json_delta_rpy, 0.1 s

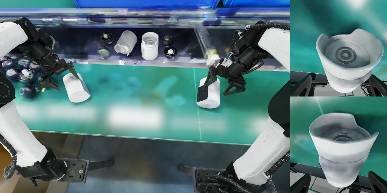R 344 -301 95, -25 33 -91, -20 -94 -29, 93. L 352 350 88, -25 -30 -92, 57 -81 11, 93. Camera 62 -37 601, 42 5 -91, 6 -100 -3

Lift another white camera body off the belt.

{"right": {"position": {"x": 1.4, "y": -4.8, "z": -11.4}, "rotation": {"roll": 1.6, "pitch": 0.5, "yaw": -0.3}, "grip": 1.00}, "left": {"position": {"x": -1.0, "y": -2.9, "z": -4.8}, "rotation": {"roll": 0.0, "pitch": 0.1, "yaw": 0.0}, "grip": 1.00}}
